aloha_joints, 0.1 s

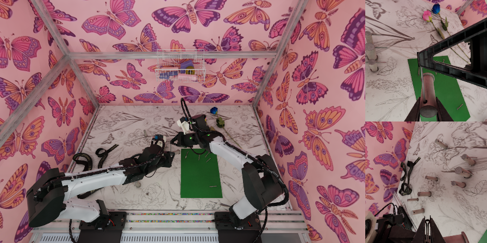R joints 30 90 62 -15 -38 33, 312 -7 183, 20 82 -54, 32 -58 -75, 6. L joints -55 79 44 0 -12 -43, 260 -4 155, 63 -53 -57, -28 -83 48, 19. Camera -126 -62 882, 63 1 -78, 0 -100 -1
[-0.963, 1.385, 0.773, -0.007, -0.215, -0.759, 0.21, 0.521, 1.574, 1.084, -0.260, -0.657, 0.582, 0.07]

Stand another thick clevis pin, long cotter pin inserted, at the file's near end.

[-0.957, 1.384, 0.774, -0.002, -0.221, -0.759, 0.00, 0.516, 1.563, 1.077, -0.265, -0.666, 0.601, 0.00]
